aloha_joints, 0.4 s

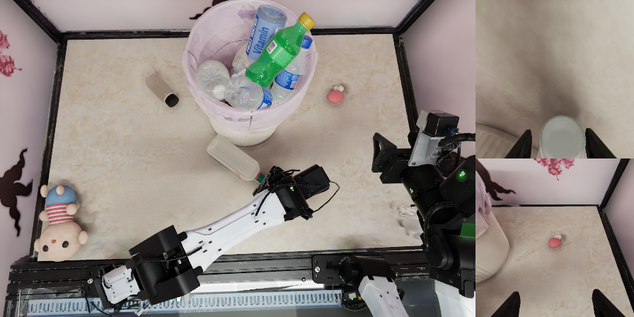R joints -4 50 53 -33 -6 -4, 296 -326 267, 87 -1 -50, 0 -100 0, 68. L joints -64 131 108 -60 -15 64, 243 -98 37, 30 2 -95, -75 62 -22, 48. Camera 155 -2 759, 22 -1 -98, -4 -100 1
[-1.119, 2.288, 1.884, -1.046, -0.267, 1.125, 0.53, -0.078, 0.865, 0.919, -0.579, -0.110, -0.066, 0.74]

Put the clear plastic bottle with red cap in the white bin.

[-1.115, 2.287, 1.867, -1.035, -0.265, 1.127, 0.05, -0.078, 0.865, 0.919, -0.579, -0.110, -0.066, 0.73]
